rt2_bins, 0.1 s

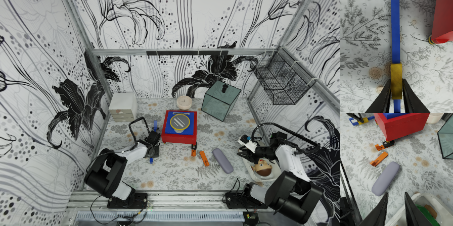R 214 -303 133, 38 56 -74, 83 -56 0, 36. L 259 200 21, 33 -2 -95, -5 -100 1, 20. Camera -137 80 901, 63 1 -77, 0 -100 -1

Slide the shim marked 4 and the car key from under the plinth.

0 128 131 127 126 131 125 161 127 128 131 128 130 128 245
